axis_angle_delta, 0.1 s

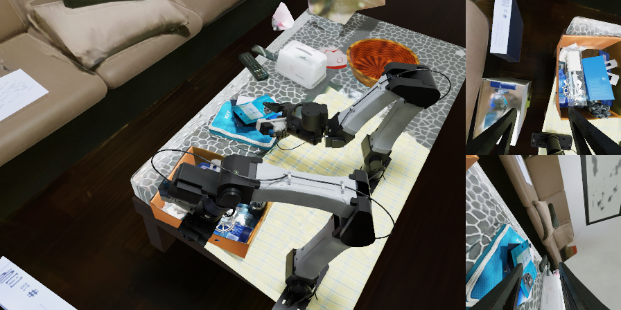R 349 -133 173, 99 -9 -11, 7 -38 92, 55. L 251 328 242, 41 2 -91, 18 -98 6, 76. Camera -95 683 1060, 37 -53 -76, -82 -57 0

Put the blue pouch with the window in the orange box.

right position: 0.2 -0.8 -6.9; rotation: -0.88 0.25 -0.41 11.6; gripper: 4.4
left position: -4.4 3.1 1.3; rotation: 0.62 -0.74 0.25 6.0; gripper: 8.0
